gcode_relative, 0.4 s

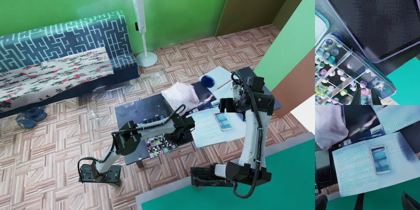R 277 -349 310, 47 1 -88, 2 -100 0, 92. L 193 -89 43, -1 2 -100, -39 -92 -1, 11. Camera -142 -20 993, 52 2 -85, 3 -100 -1

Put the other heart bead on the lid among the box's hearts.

T2 G91 G1 X0.7 Y-1.0 Z0.0 A0.0 B0.0 C0.0 S25.5
